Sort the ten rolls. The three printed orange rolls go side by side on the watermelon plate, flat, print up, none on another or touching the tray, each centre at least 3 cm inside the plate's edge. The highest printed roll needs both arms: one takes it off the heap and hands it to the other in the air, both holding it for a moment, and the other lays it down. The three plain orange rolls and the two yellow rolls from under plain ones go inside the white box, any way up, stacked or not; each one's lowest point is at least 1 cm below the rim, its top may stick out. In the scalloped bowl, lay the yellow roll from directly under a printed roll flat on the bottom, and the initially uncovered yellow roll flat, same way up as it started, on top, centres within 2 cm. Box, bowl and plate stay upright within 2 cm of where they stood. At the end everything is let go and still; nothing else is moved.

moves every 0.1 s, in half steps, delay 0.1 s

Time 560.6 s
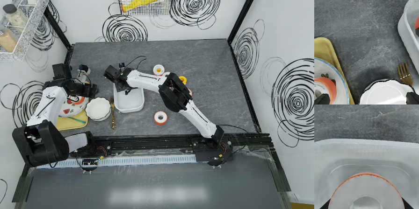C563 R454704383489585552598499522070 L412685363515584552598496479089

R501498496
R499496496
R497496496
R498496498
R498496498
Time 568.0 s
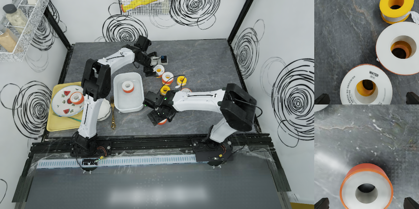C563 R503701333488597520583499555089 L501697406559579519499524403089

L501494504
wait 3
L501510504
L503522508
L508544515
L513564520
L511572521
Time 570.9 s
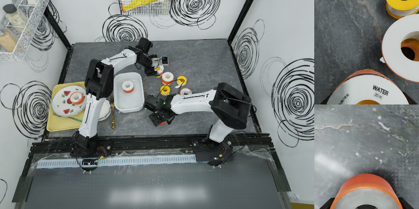C563 R502709333486597520583500556071 L500699407557580521504523403071

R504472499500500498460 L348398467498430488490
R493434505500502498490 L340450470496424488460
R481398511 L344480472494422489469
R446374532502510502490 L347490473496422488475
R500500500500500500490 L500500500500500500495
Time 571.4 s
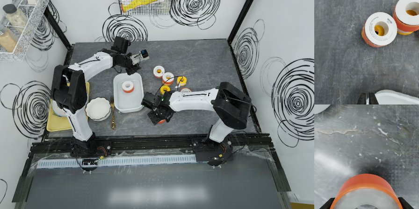C563 R499702335487597520583500556071 L472686398547579539544517412002

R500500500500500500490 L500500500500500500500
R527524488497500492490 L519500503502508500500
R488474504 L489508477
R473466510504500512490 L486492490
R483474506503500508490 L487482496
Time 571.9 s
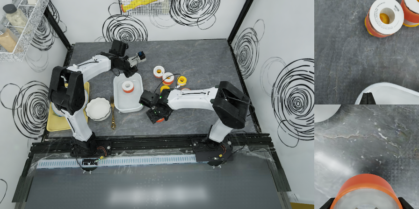C563 R500702335489598519583498556071 L470689397545580539548516413000

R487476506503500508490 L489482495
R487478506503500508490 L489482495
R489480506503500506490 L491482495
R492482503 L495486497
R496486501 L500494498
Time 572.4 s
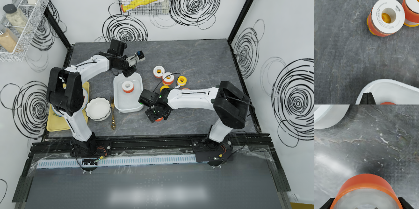C563 R498701335487597520583499556071 L469687397545579541549517414000

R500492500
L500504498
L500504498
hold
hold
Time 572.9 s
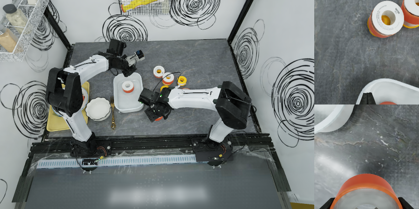C563 R498699336486597521583500556071 L469686397546579541549517414000

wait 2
L500488500
L502474500
L521474505503508506540
L542470514509518509540
L580494523514532514540
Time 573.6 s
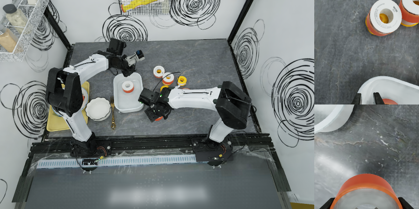C563 R498699336486597521583500556071 L469685397546580540548516414027

L606534523516544524540
L620570523516550530540
L620582523519552534523
L603562528520546529507
L591544531524540525500
